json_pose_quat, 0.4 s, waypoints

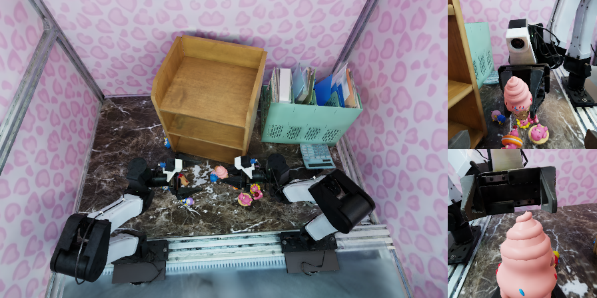R 211 -12 176, 6 100 -4, 100 -7 -7, 31. L 202 76 215, 1 -100 -1, -100 -1 1, 92. Camera -110 2 972, 47 -2 -88, -6 -100 -1
{"right": {"position": [0.211, -0.012, 0.176], "rotation": [0.492, -0.544, -0.475, -0.487], "gripper": 0.031}, "left": {"position": [0.202, 0.076, 0.215], "rotation": [0.498, 0.506, -0.497, 0.499], "gripper": 0.092}}

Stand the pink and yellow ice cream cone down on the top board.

{"right": {"position": [0.206, -0.007, 0.189], "rotation": [0.498, -0.503, -0.495, -0.504], "gripper": 0.000}, "left": {"position": [0.203, 0.075, 0.218], "rotation": [0.499, 0.501, -0.501, 0.499]}}
